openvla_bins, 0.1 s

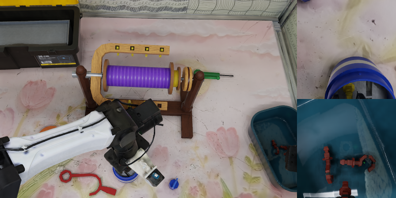R 410 161 812, 0 4 100, 99 13 -1, 5. L -44 176 772, 11 58 81, -71 62 -34, 15. Camera 843, 4 -43 -90

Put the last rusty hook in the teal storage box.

128 128 128 128 128 128 0 128 128 128 128 129 128 40
